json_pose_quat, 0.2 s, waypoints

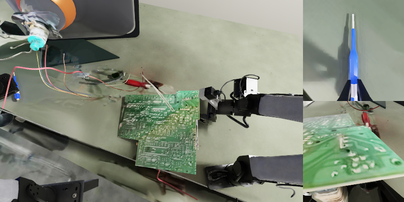R 260 -213 39, 33 82 -48, 93 -35 3, 83. L 392 495 30, 42 14 -90, 41 -91 4, 11. Camera 58 2 549, 42 -9 -90, -11 -99 5
{"right": {"position": [0.260, -0.213, 0.039], "rotation": [0.279, -0.702, -0.495, -0.429], "gripper": 0.083}, "left": {"position": [0.392, 0.495, 0.030], "rotation": [0.025, -0.952, -0.207, -0.224], "gripper": 0.011}}

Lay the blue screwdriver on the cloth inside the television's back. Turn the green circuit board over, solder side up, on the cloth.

{"right": {"position": [0.243, -0.229, 0.068], "rotation": [0.306, -0.665, -0.505, -0.457], "gripper": 0.084}, "left": {"position": [0.396, 0.518, 0.021], "rotation": [0.058, -0.942, -0.226, -0.242], "gripper": 0.000}}
